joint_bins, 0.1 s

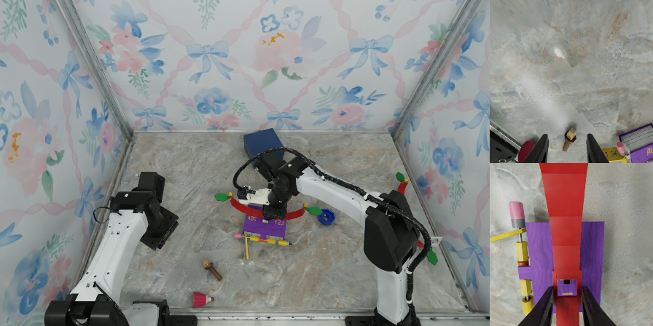R joints 42 115 97 -61 -8 -37, 304 2 94, 3 23 -97, 98 -18 -1, 28. L joints -1 68 56 -68 2 -60, 216 295 124, 16 -3 -99, 85 -51 15, 37. Camera -119 70 881, 62 0 -78, 0 -100 0

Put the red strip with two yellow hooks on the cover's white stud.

128 128 128 128 128 128 66 128 128 128 128 128 129 107
